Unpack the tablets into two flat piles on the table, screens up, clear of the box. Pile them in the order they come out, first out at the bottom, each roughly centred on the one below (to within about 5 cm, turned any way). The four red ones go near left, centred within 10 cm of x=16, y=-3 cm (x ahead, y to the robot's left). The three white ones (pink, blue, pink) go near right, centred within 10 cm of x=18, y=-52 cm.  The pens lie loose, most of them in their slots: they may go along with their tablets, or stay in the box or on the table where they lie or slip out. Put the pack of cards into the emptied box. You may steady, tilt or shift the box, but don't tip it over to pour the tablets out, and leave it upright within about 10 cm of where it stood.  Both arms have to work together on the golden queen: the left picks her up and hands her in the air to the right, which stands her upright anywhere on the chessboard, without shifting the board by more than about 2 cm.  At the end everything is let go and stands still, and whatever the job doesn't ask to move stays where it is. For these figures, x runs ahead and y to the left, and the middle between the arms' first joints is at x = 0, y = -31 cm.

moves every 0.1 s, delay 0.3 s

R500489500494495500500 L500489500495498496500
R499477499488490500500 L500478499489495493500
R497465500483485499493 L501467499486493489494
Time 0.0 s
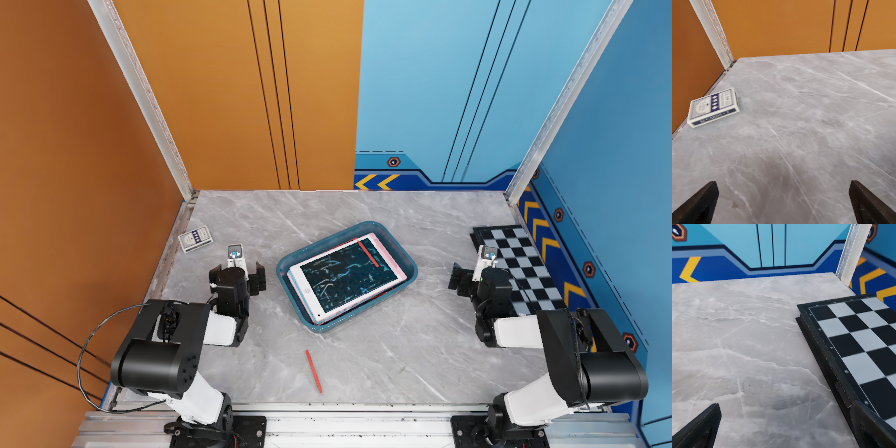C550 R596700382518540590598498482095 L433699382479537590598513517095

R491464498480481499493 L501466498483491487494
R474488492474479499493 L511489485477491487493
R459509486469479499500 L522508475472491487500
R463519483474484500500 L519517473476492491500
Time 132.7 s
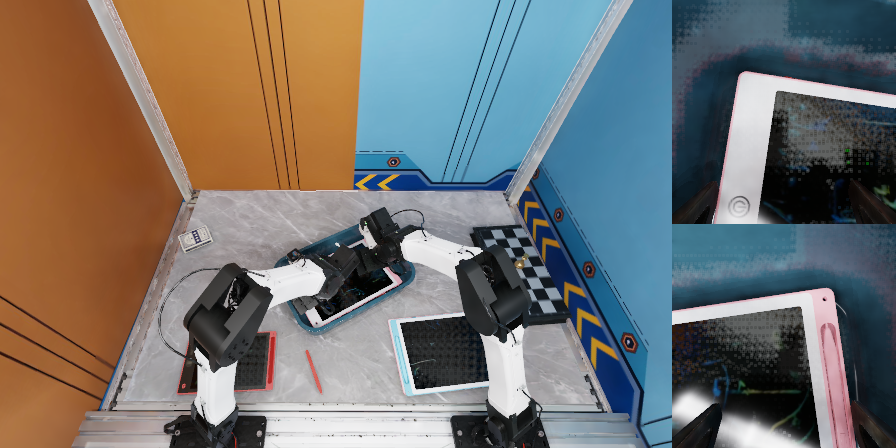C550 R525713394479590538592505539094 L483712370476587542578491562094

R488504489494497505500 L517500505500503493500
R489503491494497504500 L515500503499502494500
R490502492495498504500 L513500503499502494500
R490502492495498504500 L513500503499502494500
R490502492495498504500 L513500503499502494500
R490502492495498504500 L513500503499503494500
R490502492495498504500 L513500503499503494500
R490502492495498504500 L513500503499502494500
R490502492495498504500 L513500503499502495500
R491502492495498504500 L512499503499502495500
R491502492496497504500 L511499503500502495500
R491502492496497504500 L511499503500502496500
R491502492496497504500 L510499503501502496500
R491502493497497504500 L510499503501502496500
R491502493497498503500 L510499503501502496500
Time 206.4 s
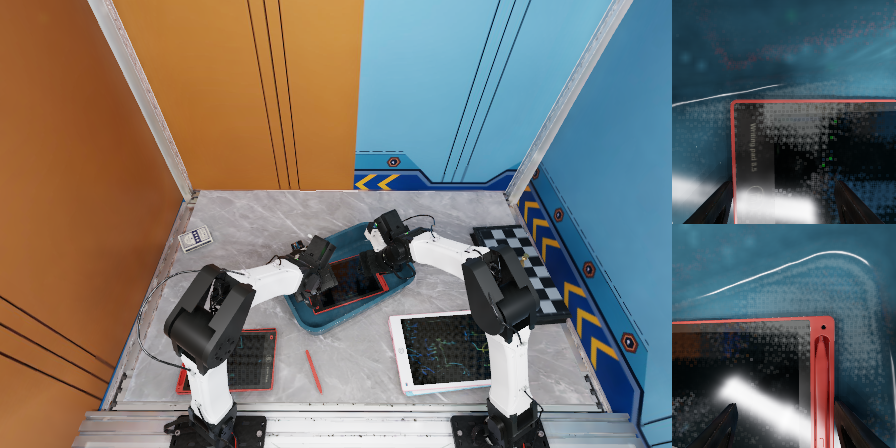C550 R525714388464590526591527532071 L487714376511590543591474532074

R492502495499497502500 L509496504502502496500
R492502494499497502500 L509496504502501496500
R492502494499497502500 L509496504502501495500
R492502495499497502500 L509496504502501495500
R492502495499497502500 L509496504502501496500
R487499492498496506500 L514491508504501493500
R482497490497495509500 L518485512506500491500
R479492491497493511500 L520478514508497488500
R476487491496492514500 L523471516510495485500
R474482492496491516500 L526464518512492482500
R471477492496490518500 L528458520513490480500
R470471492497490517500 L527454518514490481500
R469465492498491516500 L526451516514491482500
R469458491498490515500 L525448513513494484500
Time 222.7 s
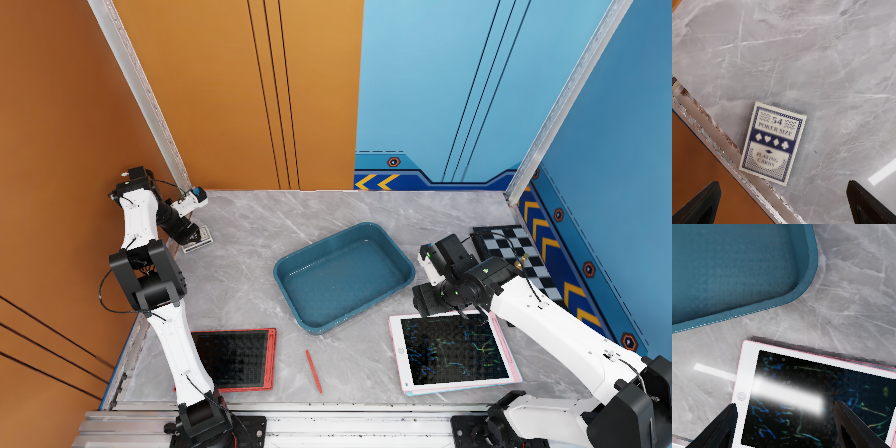C550 R556684348488594533596502529071 L392697411515593535572513432091

R510498493499496500500
R509498493500496500500
R506498493500496500500
R504498492500497501500
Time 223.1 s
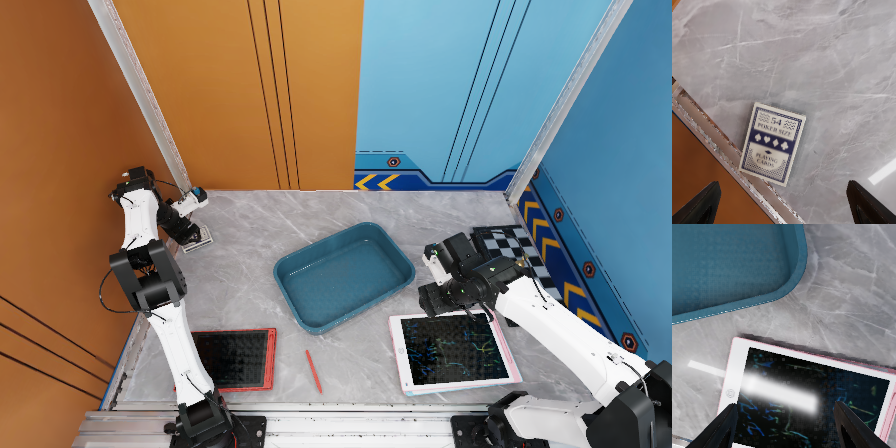C550 R560684348489594533595500531071 L392697411515593534572513432091

R502498492
R502498492
R501498492
R501499492
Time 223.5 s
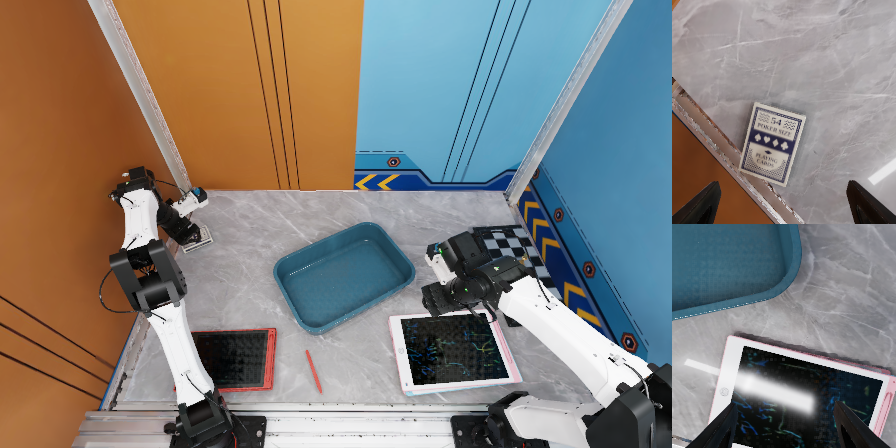C550 R561684348490594533595499532071 L392697411515593534572513432091

R501499493
R500499496
R500500498
hold
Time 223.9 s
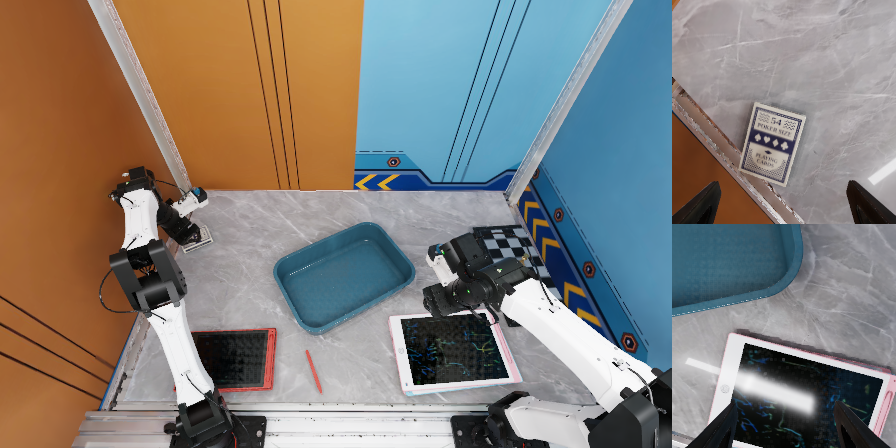C550 R562684347488594533594500533071 L392697411515593534572513432091

hold
hold
L499509508501499499500
L498518516503498498500
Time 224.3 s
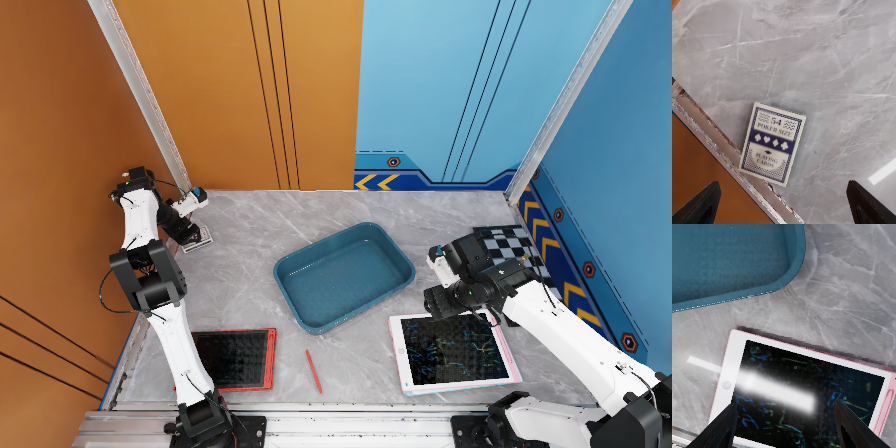C550 R562684346488594532594501534071 L392697411515593534572513432091

L497526522503497497500
L498525524504497497500
L499515522505497497500
L501508516506498497500
L501503513506498498500
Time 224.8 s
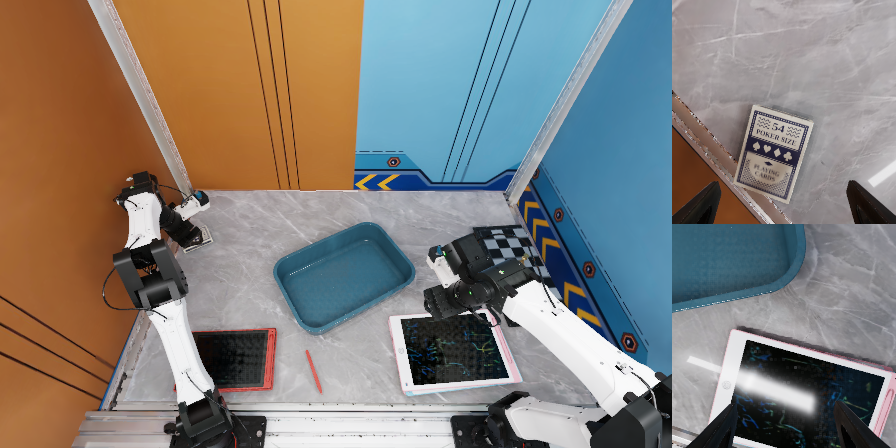C550 R562684346488594532594501534071 L390706415516593533573512433091

L502504510505499498500
L503506507503499497500
L503505506503499497500
L504506505503499497500
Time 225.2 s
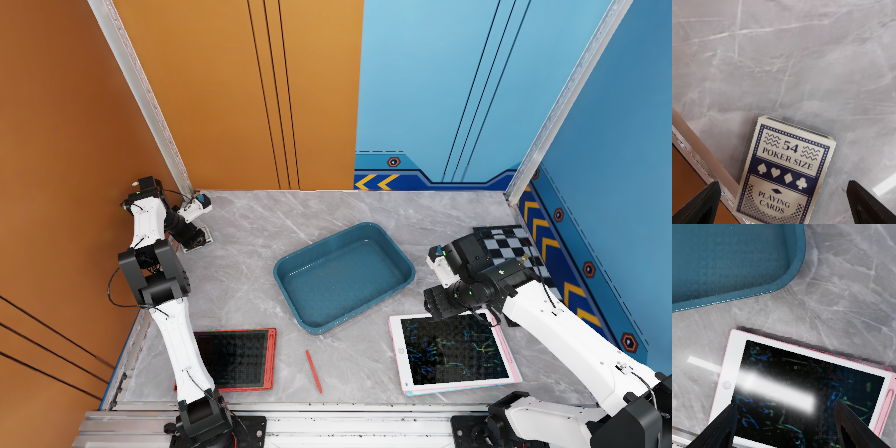C550 R562684346488594532594501534071 L390711418516592536574513434091

L504510503502500497500
L504509502501500497500
L503504504502500498500
L503502504502500498495
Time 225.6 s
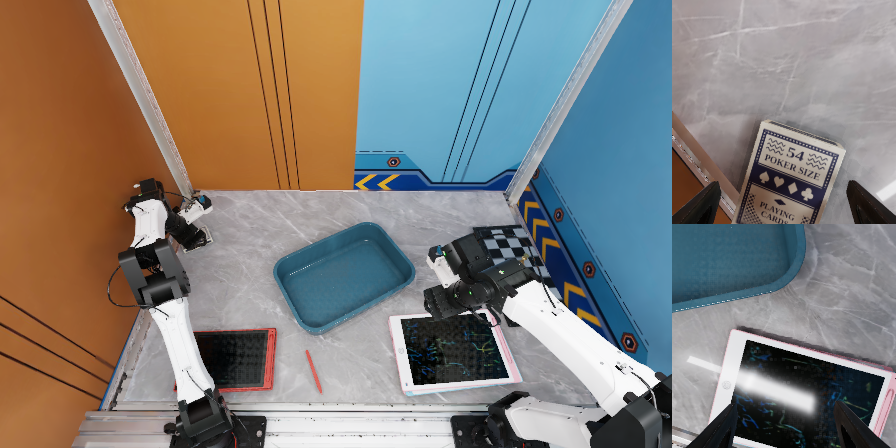C550 R562684346488594532594501534071 L390714418516592536574513434091

L504503503502500497495
L505503501501500497490
L505503501501500497490
L505501501501500497490
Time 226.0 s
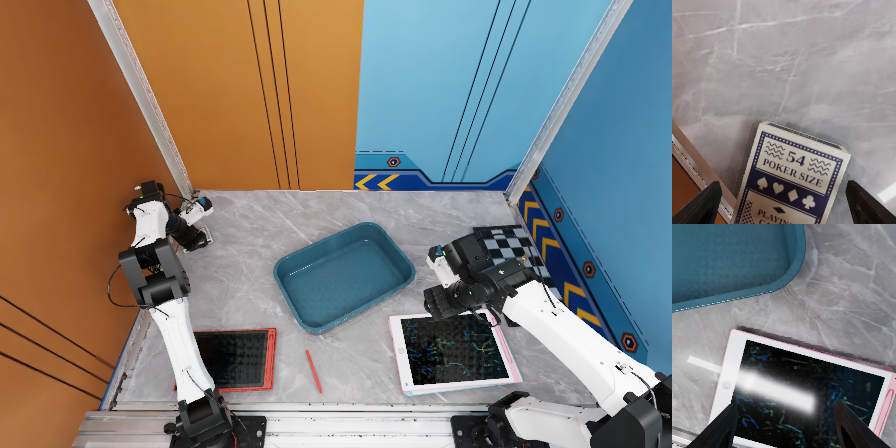C550 R562684346488594532594501534071 L389714419515591538574515434089

L504499502501500497490
L504499501501500497490
L503499501501499498490
L502499501501499498495
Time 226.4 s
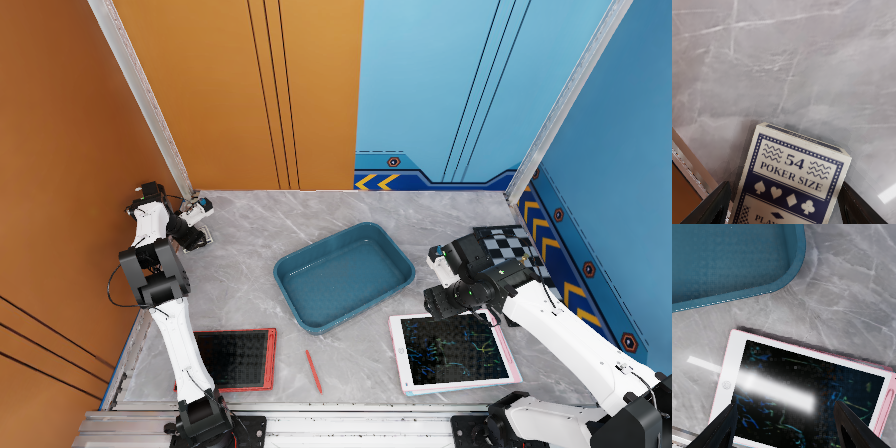C550 R562684346488594532594501534071 L390715419516591538574514434075

L502499500500500499495
L501499499500500499495
L501499499500500500505
hold
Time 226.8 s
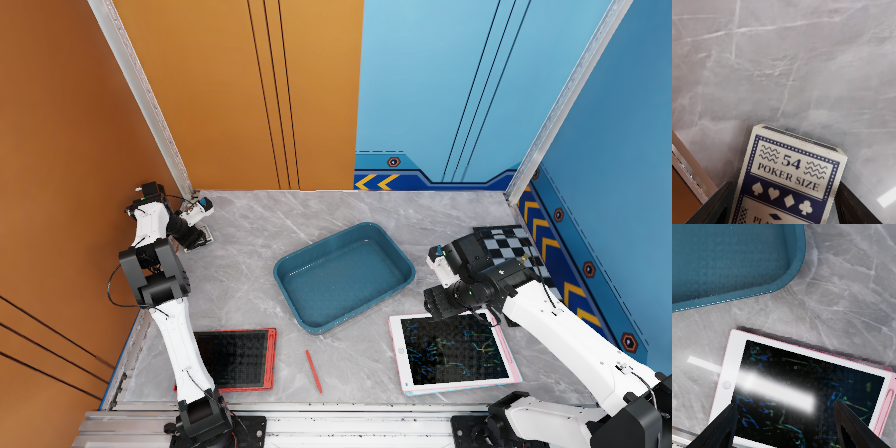C550 R562684346488594532594501534071 L390715419517591539575514435072

hold
hold
hold
hold
hold
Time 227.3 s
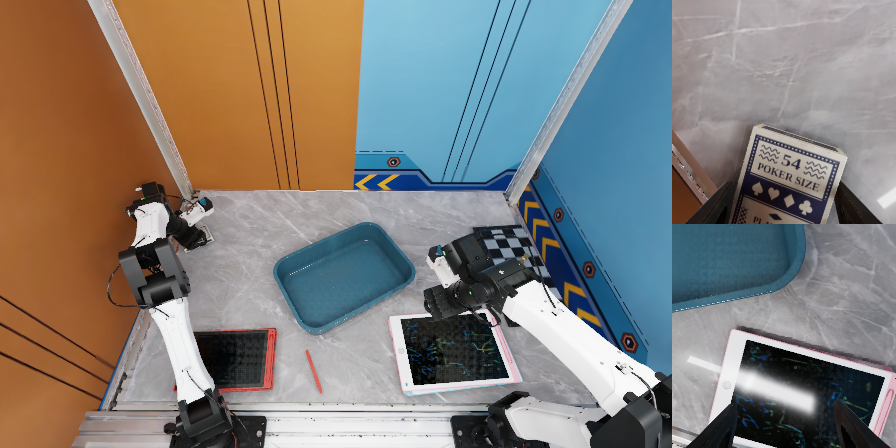C550 R562684346488594532594501534071 L390715419517591539575514435072

hold
L504491497499500500490
L507482495
L513479491
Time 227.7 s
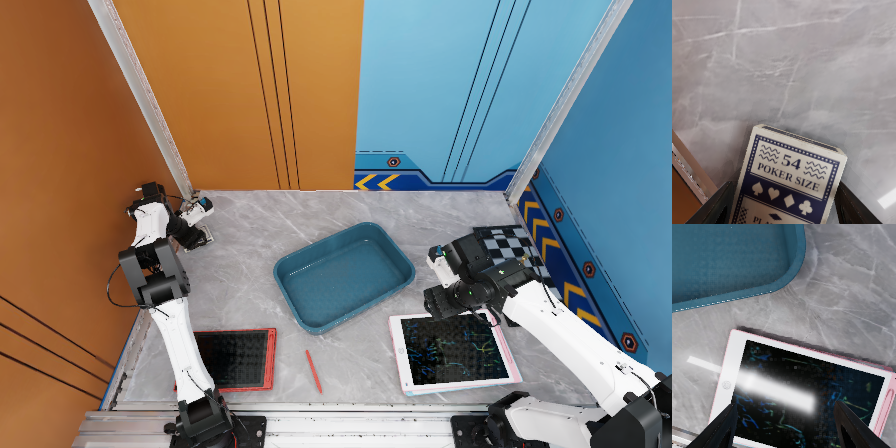C550 R562684346488594532594501534071 L390715419517590539575514435072

L520476487
L521476487
L517476492503500502490
L510476498505500503490
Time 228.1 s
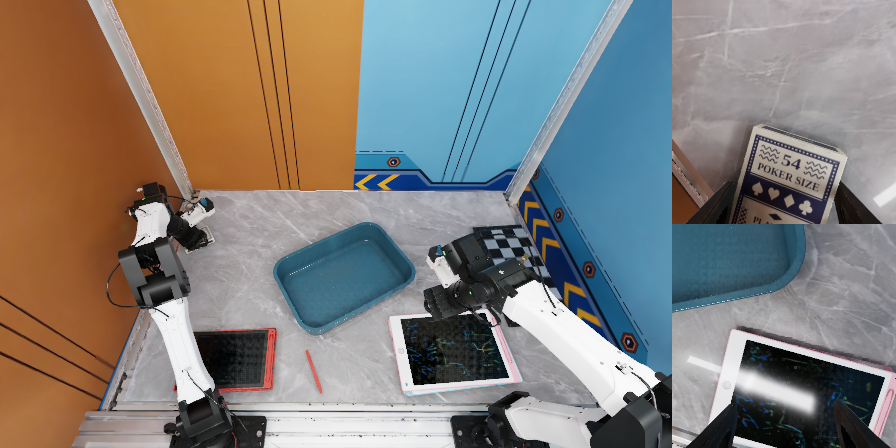C550 R562684346488594532594501534071 L393715417518591537575512435072

L501476504507499504490
L498476506507499504490
L498476506507499504490
L499475506507499504490
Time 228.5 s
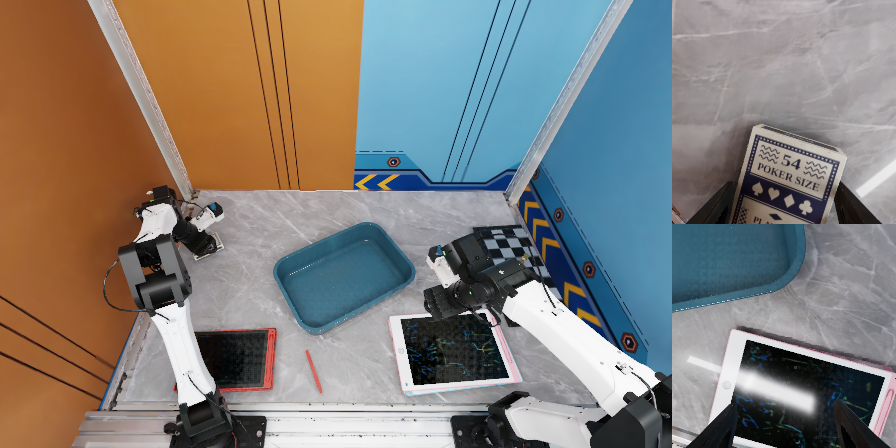C550 R562684346488594532594501534071 L401714411521592532574506433071

L501475505507500504490
L501475506508500505490
L500475506508500505490
L497476508507499505490
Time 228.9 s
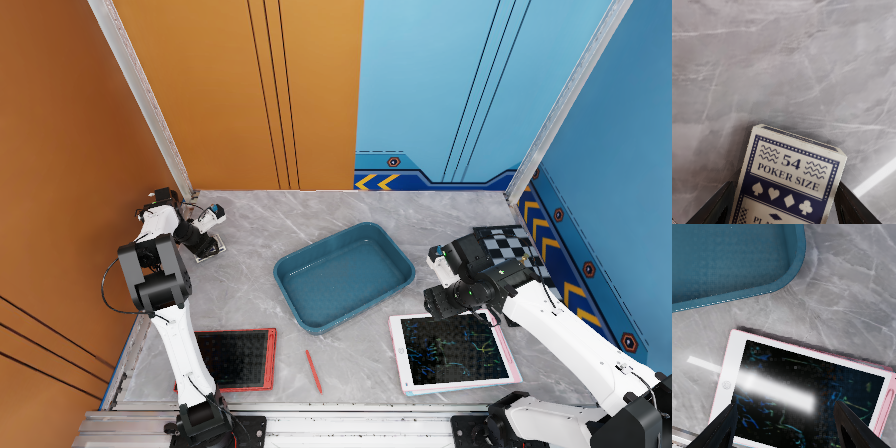C550 R562684346488594532594501534071 L403714409521592532575506434071

L494476511507499505490
L492477511507499505490
L492477510507499505490
L492478510507499505490
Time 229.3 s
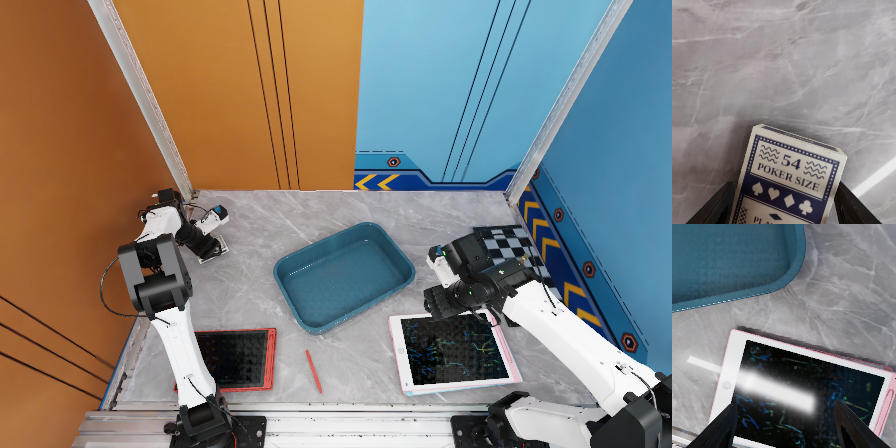C550 R562684346488594533594501534071 L405713408522592533575506434071

L492478510507500505490
L492480509506500504490
L493486506504500504490
L494493504502500503490
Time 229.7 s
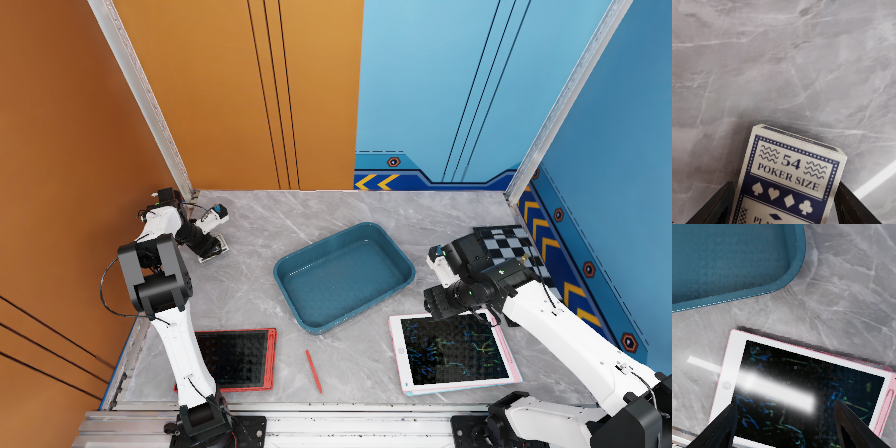C550 R562684346488594533594501534071 L405712409521592534575508434071

L495496503
L496497503
L497498502
hold
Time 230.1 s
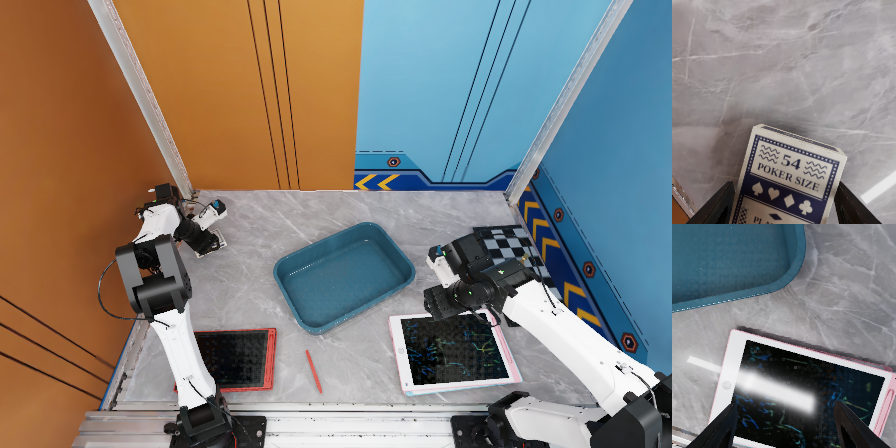C550 R562684346488594532594501534071 L404708410519591538575512435071

L500502499
L501502499
L501502499
L501502499
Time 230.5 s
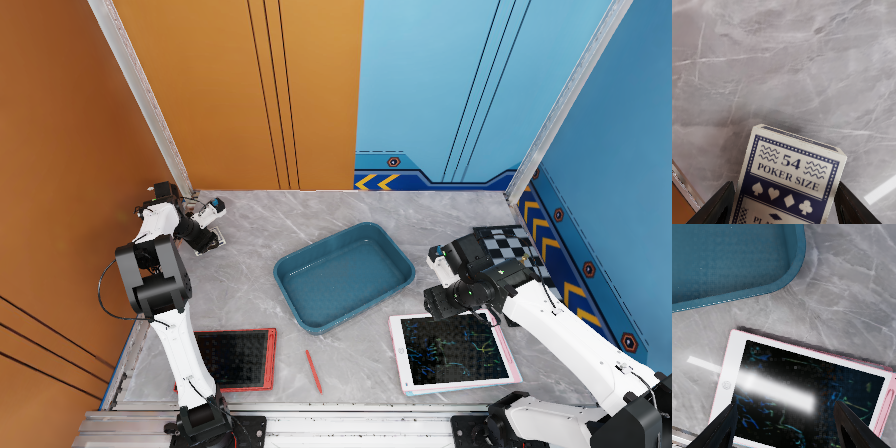C550 R562684346488594532594501534071 L403707411517591539575513435071

L500502499
L501502499
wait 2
L500502499
L512485494
L525468488
L537453482
L545444478
L545455477
L540472475497497498490
L535487475494496497490
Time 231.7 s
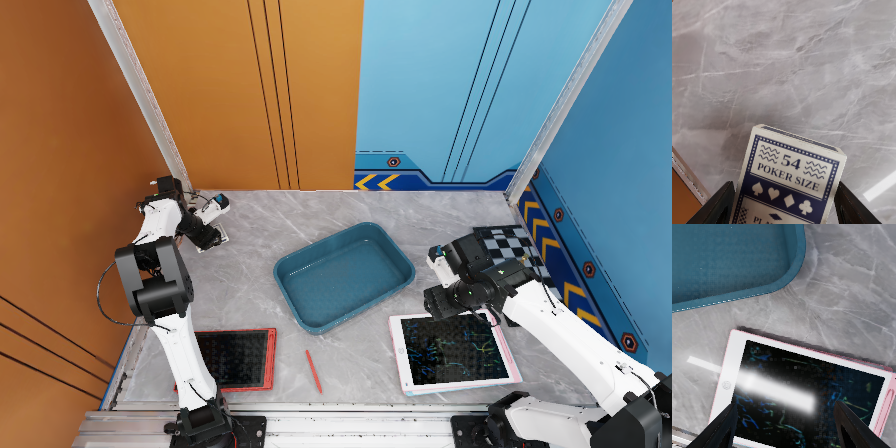C550 R562684346488594532594501534071 L410698409517590540573516433071

L535497475493495497490
L537498476495495498490
L539497476496496499490
L539497479498496499490
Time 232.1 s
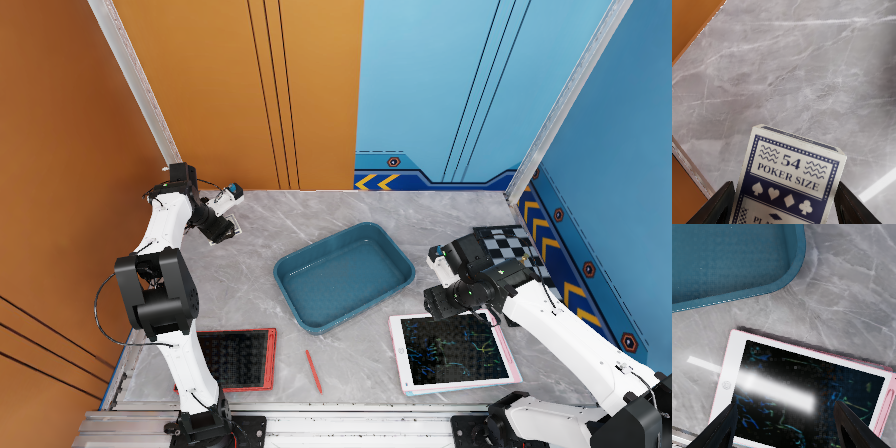C550 R562684346488594532594501534071 L425684403518590541572516432071

L538498482499496499490
L536502482499495499490
L537504483500495499490
L537503485500495499490
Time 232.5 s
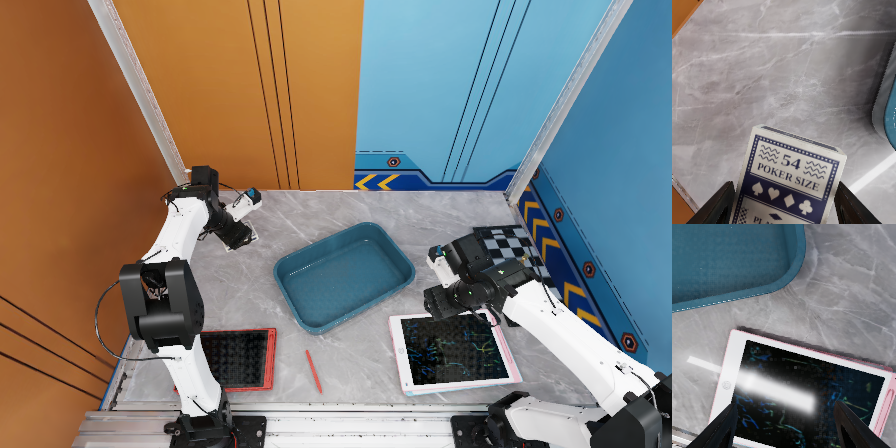C550 R562684346488594532594501534071 L439683396519591538572514431071

L536502486501495499490
L536501487501494500490
L536502485501494500490
L536502485501494500490
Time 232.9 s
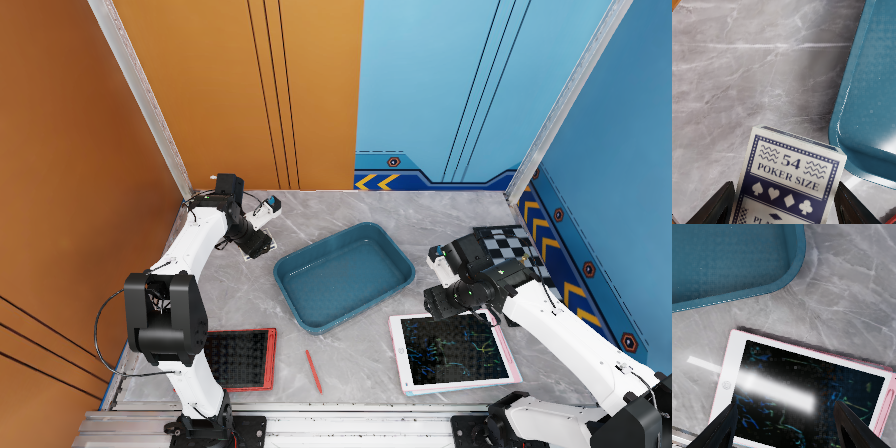C550 R562684346488594532594501534071 L450683390520591537571513431071

L536503485500494499490
L535503486500494499490
L534503486500494499490
L535503485501494500490
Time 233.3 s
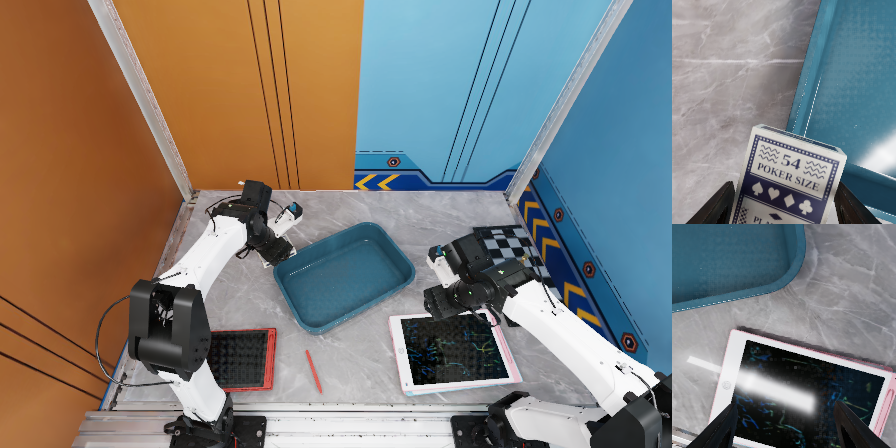C550 R562684346488594532594501534071 L464683384519591537571513431071

L535503485501493500490
L535502485501493500490
L533510487501493500490
L531518488501493500490
